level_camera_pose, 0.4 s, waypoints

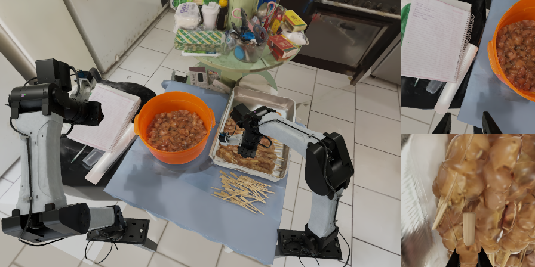R 187 796 404, 1 100 -1, 33 1 94, 17. L -321 546 404, 1 88 48, 100 2 -6, 34. Camera 853, 1 85 53, 100 -1 0
R547699351501600499533501594017 L420636351501588548600502494034

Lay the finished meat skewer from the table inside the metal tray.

R547699351501600499533501594032 L420636351501588548600502494033
